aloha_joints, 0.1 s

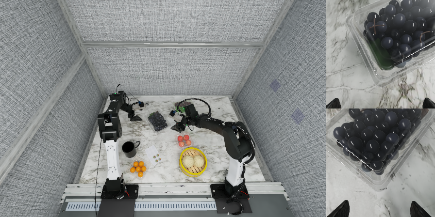R joints 27 111 74 -15 -26 -31, 396 -14 83, 27 64 -72, 92 -39 1, 70. L joints 5 139 122 -72 44 92, 483 228 86, 7 -69 -72, -100 -6 -3, 91. Camera -114 69 889, 63 -1 -77, -1 -100 0
[0.089, 2.428, 2.135, -1.263, 0.767, 1.603, 1.00, 0.474, 1.944, 1.298, -0.270, -0.458, -0.543, 0.77]

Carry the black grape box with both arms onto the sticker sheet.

[0.085, 2.452, 2.159, -1.321, 0.781, 1.624, 1.00, 0.478, 1.962, 1.320, -0.292, -0.487, -0.560, 0.76]
